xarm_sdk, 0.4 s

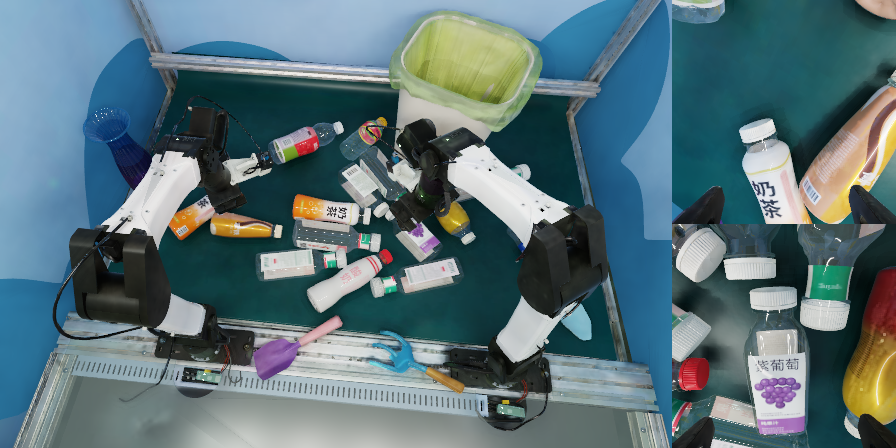R 290 -124 112, 6 1 -100, 65 -76 3, 87. L 315 289 119, 32 -4 -94, -84 -47 -27, 74. Camera -148 26 890, 46 3 -89, 8 -100 1
right.set_servo_cartesian([290.0, -124.0, 112.4, 178.2, -3.2, 41.0])
right.set_gripper_position(819)
left.set_servo_cartesian([315.4, 288.8, 118.8, -164.2, -10.8, -63.7])
left.set_gripper_position(698)

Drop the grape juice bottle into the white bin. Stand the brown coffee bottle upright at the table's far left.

right.set_servo_cartesian([276.9, -125.6, 100.7, 179.5, 0.7, 42.7])
right.set_gripper_position(817)
left.set_servo_cartesian([282.3, 283.7, 123.3, -173.8, 4.4, -79.2])
left.set_gripper_position(673)
